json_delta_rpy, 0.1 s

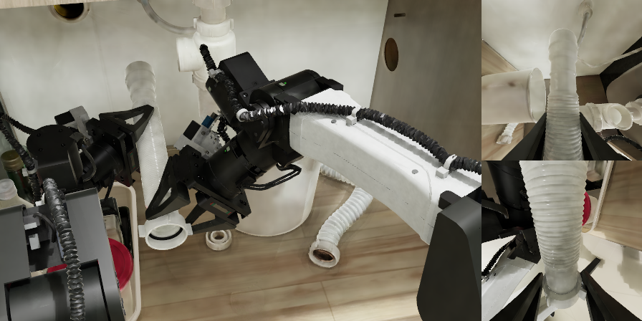R 301 97 280, 0 74 -67, 8 -67 -74, 55. L 500 117 291, 73 -68 7, -9 1 100, 40. Camera -162 88 772, 74 -13 -65, -17 -98 0

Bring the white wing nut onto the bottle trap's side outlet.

{"right": {"position": {"x": 2.2, "y": 1.9, "z": -2.2}, "rotation": {"roll": -2.8, "pitch": -2.4, "yaw": 2.0}, "grip": 0.15}, "left": {"position": {"x": 0.6, "y": 1.6, "z": 1.8}, "rotation": {"roll": -0.6, "pitch": 0.2, "yaw": -0.5}, "grip": 0.00}}
